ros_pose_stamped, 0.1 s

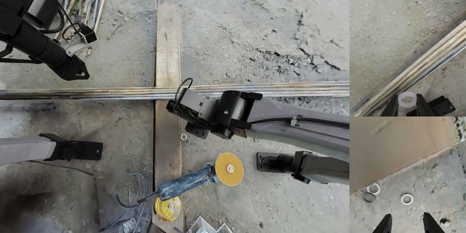R 130 -54 63, 6 17 -98, 94 -35 0, 40. L 253 317 155, 3 -4 -100, -60 -80 1, 24. Camera 61 0 564, 17 3 -99, 6 -100 -3
right_pose: {position: {x: 0.1303, y: -0.0541, z: 0.0633}, orientation: {x: -0.818, y: -0.568, z: -0.074, w: 0.054}}
right_gripper: {position: 0.0404}
left_pose: {position: {x: 0.2534, y: 0.3167, z: 0.1554}, orientation: {x: 0.948, y: -0.318, z: 0.021, w: 0.013}}
left_gripper: {position: 0.0239}

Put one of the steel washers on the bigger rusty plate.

right_pose: {position: {x: 0.1306, y: -0.0550, z: 0.0451}, orientation: {x: -0.819, y: -0.568, z: -0.062, w: 0.056}}
right_gripper: {position: 0.0397}
left_pose: {position: {x: 0.2850, y: 0.3444, z: 0.1545}, orientation: {x: 0.957, y: -0.290, z: 0.028, w: 0.009}}
left_gripper: {position: 0.0175}
